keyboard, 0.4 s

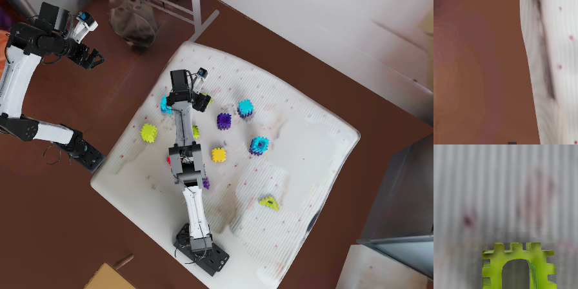R -72 1158 576, 30 83 48, 85 0 -52, 81. L -420 919 616, 29 87 39, 80 0 -60, 94. Camera 1234, 0 95 31, 100 0 0

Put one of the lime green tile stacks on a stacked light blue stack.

R> f42 w6
